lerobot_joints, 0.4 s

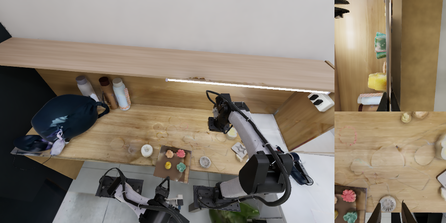R joints 6 87 78 -69 2 6, 307 -215 174, 23 0 -97, 0 -100 0, 26. L joints -116 145 49 -69 -82 -74, 72 11 5, 95 -32 -4, -4 1 -100, 4. Camera -111 24 802, 64 3 -77, 9 -100 3
{"right_j1.pos": 5.9, "right_j2.pos": 86.6, "right_j3.pos": 77.8, "right_j4.pos": -68.6, "right_j5.pos": 1.8, "right_j6.pos": 6.4, "right_grip.pos": 28, "left_j1.pos": -115.9, "left_j2.pos": 144.5, "left_j3.pos": 49.2, "left_j4.pos": -69.4, "left_j5.pos": -81.9, "left_j6.pos": -74.5, "left_grip.pos": 4}

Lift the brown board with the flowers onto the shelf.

{"right_j1.pos": 5.0, "right_j2.pos": 85.8, "right_j3.pos": 78.0, "right_j4.pos": -68.5, "right_j5.pos": 2.0, "right_j6.pos": 5.2, "right_grip.pos": 27, "left_j1.pos": -115.9, "left_j2.pos": 144.5, "left_j3.pos": 49.2, "left_j4.pos": -69.4, "left_j5.pos": -81.9, "left_j6.pos": -74.4, "left_grip.pos": 0}
